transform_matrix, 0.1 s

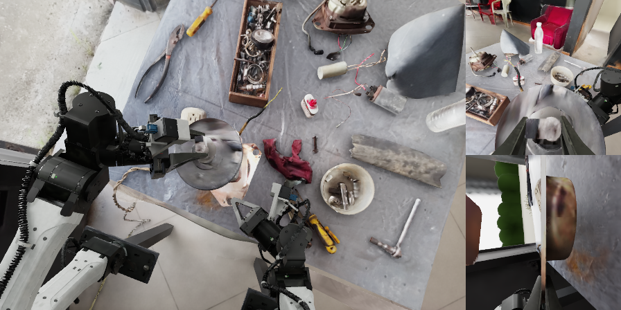R 238 -17 93, 39 86 -34, -8 -33 -94, 3. L 314 86 305, 42 -84 -34, -88 -47 8, 34. Camera 248 -1 870, 12 4 -99, 35 -94 0
right matrix: 0.918 -0.080 0.388 0.238 -0.391 -0.333 0.858 -0.017 0.060 -0.940 -0.337 0.093; gripper: 0.003
left matrix: 0.230 -0.877 0.423 0.314 -0.260 -0.474 -0.841 0.086 0.938 0.084 -0.337 0.305; gripper: 0.034

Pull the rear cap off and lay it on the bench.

right matrix: 0.921 -0.067 0.385 0.238 -0.384 -0.328 0.863 -0.016 0.069 -0.942 -0.328 0.095; gripper: 0.000
left matrix: 0.243 -0.878 0.413 0.313 -0.257 -0.468 -0.846 0.085 0.936 0.099 -0.339 0.301; gripper: 0.000
